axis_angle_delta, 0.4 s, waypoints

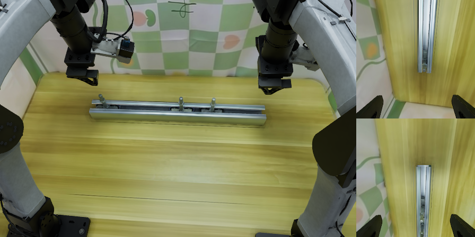R 373 -217 209, 15 -11 -98, -99 -2 -15, 91. L 366 214 216, 13 -2 -99, -99 -3 -13, 92. Camera -52 -44 695, 50 7 -86, 9 -100 -3

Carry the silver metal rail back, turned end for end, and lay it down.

done
